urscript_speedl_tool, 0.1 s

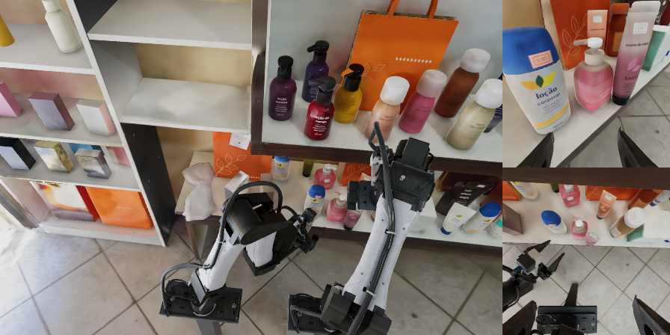R 295 643 448, 8 87 49, 99 -3 -10, 92. L 210 898 536, 73 21 65, 66 1 -75, 59. Camera 955, 1 76 65, 100 -1 0

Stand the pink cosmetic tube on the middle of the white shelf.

speedl(in_tool([0.000, 0.000, 0.000, 0.00, 0.00, 0.00]), a=5) # right
rq_move(0) # right
speedl(in_tool([0.082, 0.161, 0.090, 0.15, 0.33, -0.02]), a=5) # left
rq_move(95) # left
